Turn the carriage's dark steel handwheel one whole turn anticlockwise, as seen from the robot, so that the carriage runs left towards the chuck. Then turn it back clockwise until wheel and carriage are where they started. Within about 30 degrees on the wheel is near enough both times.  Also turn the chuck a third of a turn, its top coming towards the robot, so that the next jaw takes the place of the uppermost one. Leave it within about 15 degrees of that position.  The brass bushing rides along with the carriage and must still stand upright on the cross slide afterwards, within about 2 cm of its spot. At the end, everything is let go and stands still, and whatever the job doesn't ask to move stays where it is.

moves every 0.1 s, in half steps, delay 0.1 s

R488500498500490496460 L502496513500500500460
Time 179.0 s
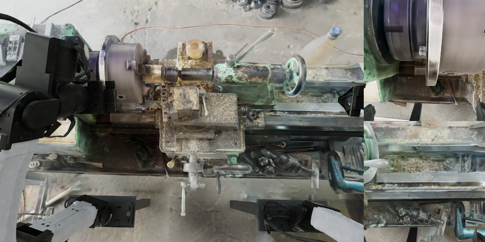C572 R605620301502589546600498498092 L450619304500587549600499502092

R473502494499480490460 L503492523502502501460
R442502485497454480479 L509484553502504501469
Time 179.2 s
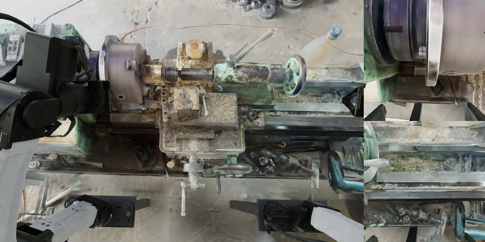C572 R604620301502589546600498500062 L451619305500588548600499502062

R420500475499434469500 L512476573506506501487
R403500457501412457500 L511476591505508503494
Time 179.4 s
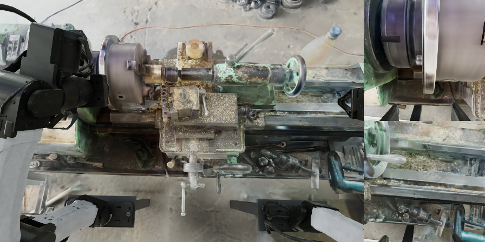C572 R598622301499590544599495513051 L452618309500587548600499502043

R396500444504398447500 L509480597503508502500
R398506436506386441500 L506484595502506501500
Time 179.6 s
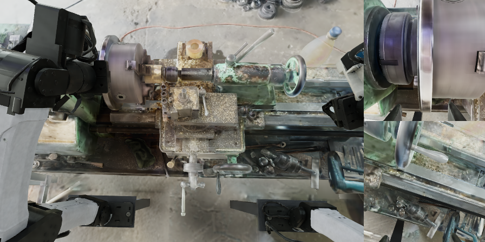C572 R588623297496590544591486538050 L453617317499587549600500501041

R404510434509382439500 L505494588500506500500
R413520435512382438500 L502500577500506500500
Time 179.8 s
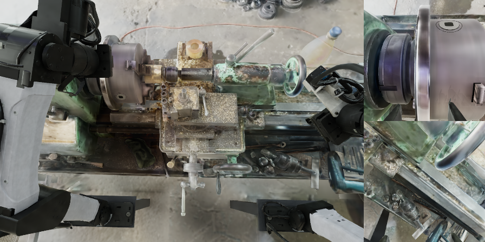C572 R577624292494590543571474565050 L453616325499587549600501500041

R419526436517382438500 L501502567498504499500
R422536438519386442500 L499506555
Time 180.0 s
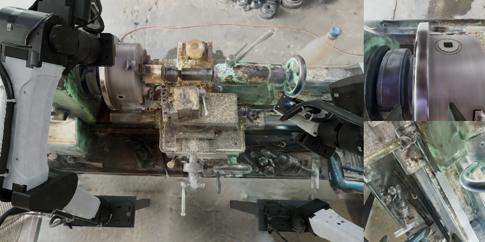C572 R568627285492590542541465584050 L454617331499588548600501500041

R421540441522388444500 L499506547498502499500
R420554439523394447500 L498504531
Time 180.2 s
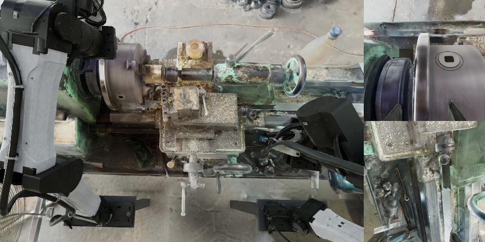C572 R560631279490590542505458591050 L454618335499588547600502500041

R419564436526396450500 L498502524
R424576427527400453500 L498498515
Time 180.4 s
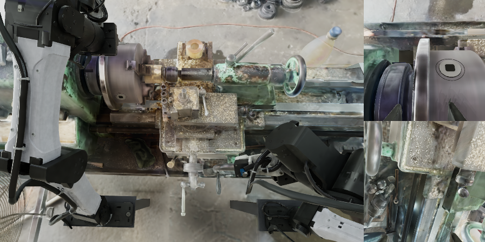C572 R551637272489590542471456585050 L454619338499589546600502500041

R429582419529402457500 L497496510
R442588412530408459500 L498496508
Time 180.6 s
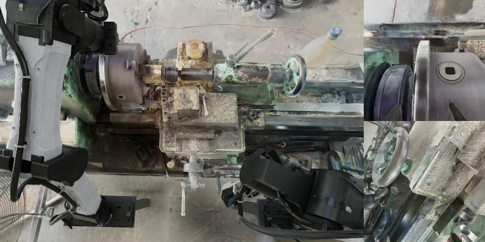C572 R544645265486589543442457570050 L454619338499589546600502500041

R451592408532412463500 L499498506
R468584418531424469500 L499498506
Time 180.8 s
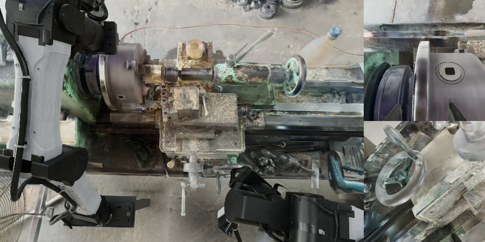C572 R538653255483588544422460548050 L454619338499589546600502500041

R483574428531434474500 L499500506
R493548455526452482500 L497500505
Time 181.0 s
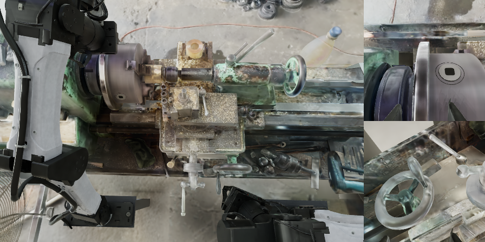C572 R536662247480587546410465526050 L454618339499589546600502499041

R498530471520466488500 L498500503
R498510492515482494500
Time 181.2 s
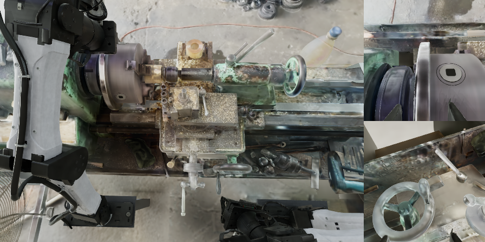C572 R536666243478585547406469512050 L453619339499589546600501499041

R497500498510492499500
R495496504508496502500
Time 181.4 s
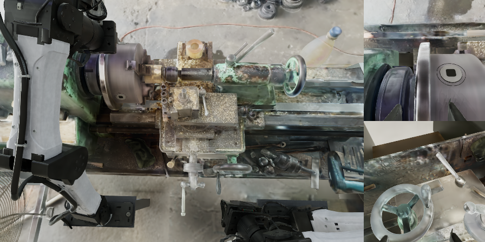C572 R536668242477585548405470507050 L453619339499589546600501499041

R496496503506498501500
R498496503506498501500
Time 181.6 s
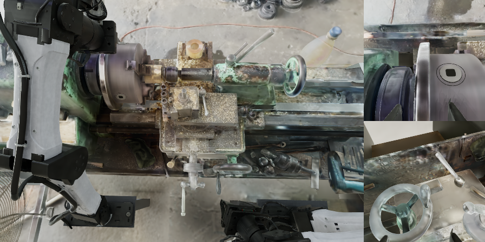C572 R535668242477584548405470507050 L453619339500589546600501499041

R498496503506498501500
R498496503
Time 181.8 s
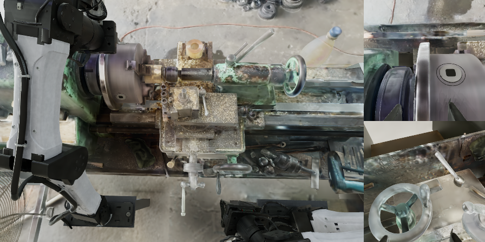C572 R535667242477584549405470506050 L453619339500589546600501499041

hold
hold
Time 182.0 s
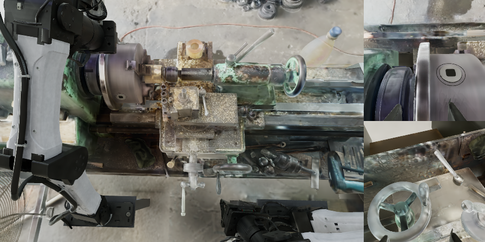C572 R535667242476583550405470505050 L453619339500589546600501499041

hold
hold
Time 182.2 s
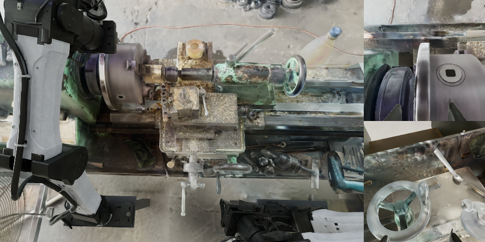C572 R535667242476583551405470505050 L453619339500589546600501499041

hold
L500502500498500499469
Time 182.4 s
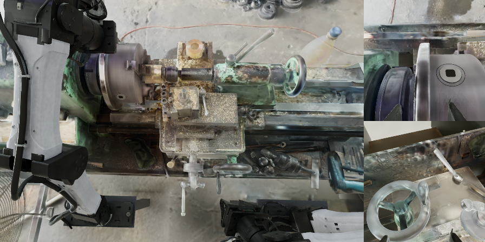C572 R535667242476583551405470505050 L453618339500589546600501499041

L500504500498500499469
L501506498498500499486
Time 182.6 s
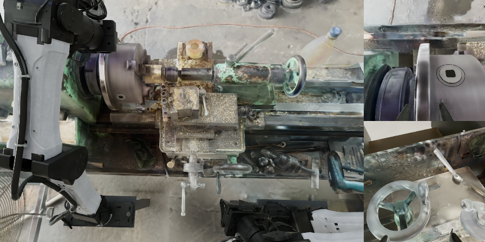C572 R535667242476583551405470505050 L453618339500588547600501499019

L505506496
L508494465499504497500
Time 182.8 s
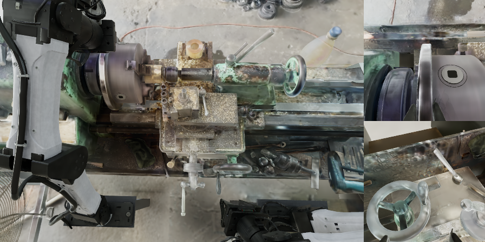C572 R535667242476583551405469505050 L453618339500588547600501499013

L511482435500506496500
L511490419503506495506
